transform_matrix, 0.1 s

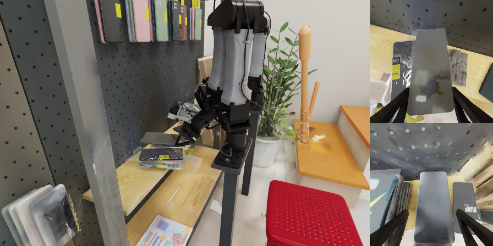R 282 -268 100, 74 -9 -67, -13 -99 -1, 91. L 230 178 83, 70 14 -70, 26 -96 8, 75. Camera -101 809 448, 40 -83 -39, -90 -43 -1
right matrix: 0.665 -0.129 0.736 0.282 -0.092 -0.992 -0.090 -0.268 0.741 -0.008 -0.671 0.100; gripper: 0.091
left matrix: 0.667 0.264 0.696 0.230 0.239 -0.961 0.135 0.178 0.705 0.076 -0.705 0.083; gripper: 0.075

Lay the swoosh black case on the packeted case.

right matrix: 0.665 -0.130 0.736 0.282 -0.092 -0.992 -0.092 -0.268 0.742 -0.007 -0.671 0.100; gripper: 0.092
left matrix: 0.595 0.375 0.711 0.230 0.313 -0.923 0.224 0.203 0.740 0.089 -0.667 0.087; gripper: 0.064
